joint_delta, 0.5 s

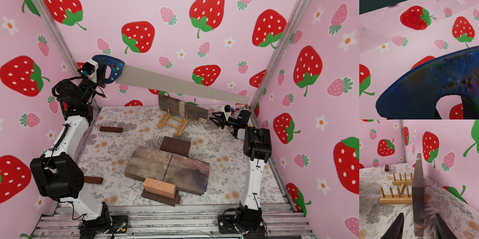R joints -9 142 88 48 -74 -5, 558 -237 124, 44 90 -1, 90 -44 -1, 43. L joints 8 98 90 37 32 18, 500 293 519, 81 -41 42, -17 -85 -50, 27. Camera -122 -29 871, 66 0 -75, 0 -100 0

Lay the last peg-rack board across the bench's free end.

R547517549476542511499 L500500500500500500473
